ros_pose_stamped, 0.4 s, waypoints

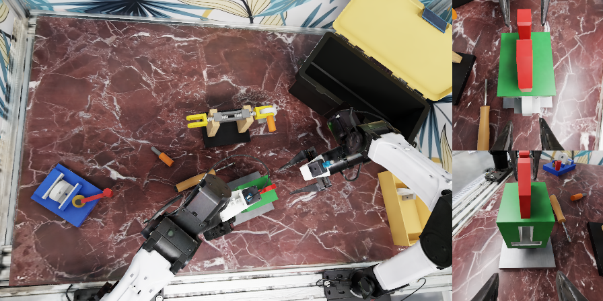R 264 -102 100, -30 83 -47, 94 34 0, 59. L 205 60 128, 23 -61 -76, -94 -34 -1, 28. Camera 153 197 857, 23 -18 -96, -4 -98 17
right_pose: {position: {x: 0.2640, y: -0.1015, z: 0.1002}, orientation: {x: -0.495, y: -0.701, z: -0.294, w: 0.421}}
right_gripper: {position: 0.0593}
left_pose: {position: {x: 0.2045, y: 0.0597, z: 0.1281}, orientation: {x: 0.768, y: -0.538, z: 0.286, w: 0.195}}
left_gripper: {position: 0.0282}

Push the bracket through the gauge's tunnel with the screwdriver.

right_pose: {position: {x: 0.2633, y: -0.1015, z: 0.1005}, orientation: {x: -0.500, y: -0.701, z: -0.290, w: 0.418}}
right_gripper: {position: 0.0603}
left_pose: {position: {x: 0.2422, y: 0.1478, z: 0.1130}, orientation: {x: 0.771, y: -0.536, z: 0.287, w: 0.190}}
left_gripper: {position: 0.0546}
